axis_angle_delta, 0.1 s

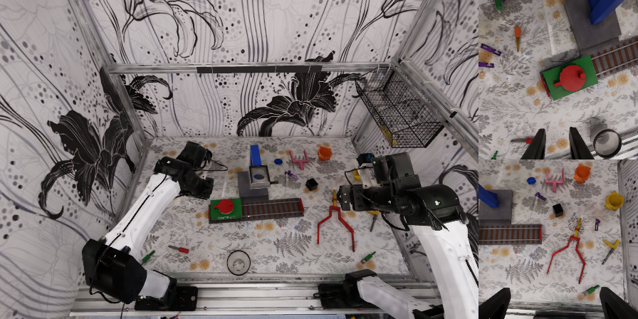R 209 -278 319, 56 2 -83, 5 -100 0, 91. L 290 179 218, 30 -19 -94, -27 -96 11, 24. Camera -129 58 897, 64 0 -77, -1 -100 -1

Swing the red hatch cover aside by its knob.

right position: 0.1 0.0 -0.1; rotation: -0.94 0.21 -0.28 0.1
left position: 2.1 -2.9 -3.3; rotation: -0.16 0.98 0.09 2.6; gripper: 1.5
